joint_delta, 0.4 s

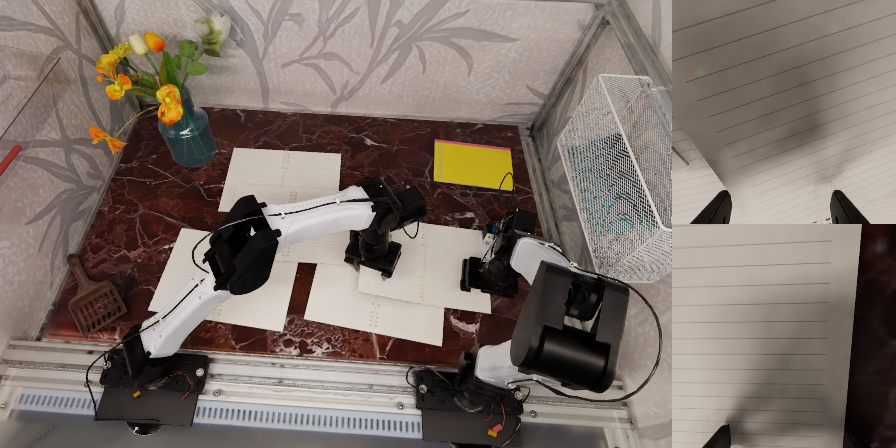R joints -15 81 36 -36 -5 -9, 227 -349 16, 18 5 -98, -9 -99 -6, 64. L joints -58 141 125 -73 6 -38, 236 -113 38, -8 -6 -99, -34 -94 9, 60. Camera -162 -43 860, 53 2 -85, 6 -100 2

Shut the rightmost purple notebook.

R510517492507469505499 L493491525507519502501
